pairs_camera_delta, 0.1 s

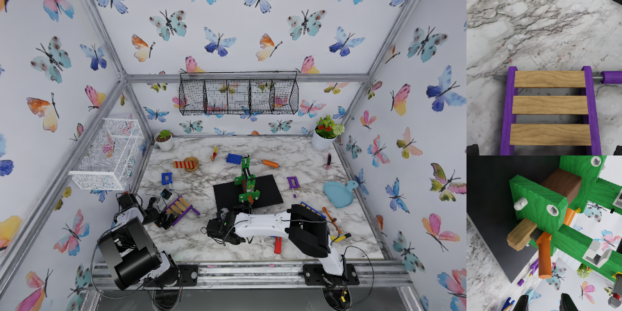R 65 220 836, 33 -33 88, -14 -94 -30, 24. L -279 241 874, 45 2 89, 77 49 -40, 94. Camera 881, 0 -63 -78

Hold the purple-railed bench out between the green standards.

R: position x=+0 y=+0 z=+0 grip=-1 | L: position x=+5 y=+4 z=+4 rotation rx=-0.4 ry=-0.2 rz=+0.2 grip=+1
